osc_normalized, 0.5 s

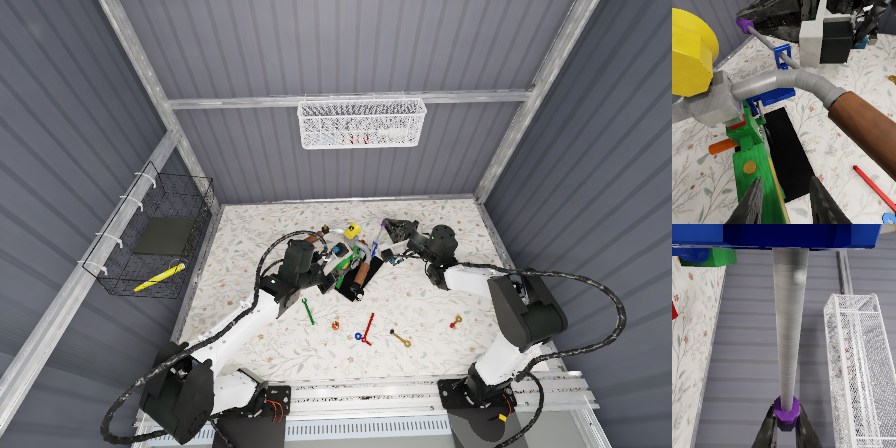R 440 -96 219, 71 70 0, -2 2 100, 14. L 300 53 198, 50 -71 -50, -86 -50 -14, 34. Camera -118 74 898, 64 -1 -77, -3 -100 -1

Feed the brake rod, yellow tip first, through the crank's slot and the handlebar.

[-0.076, 0.039, -0.003, 0.000, 0.000, 0.000, 0.77, 0.000, 0.000, 0.000, 0.000, 0.000, 0.000, 0.26]
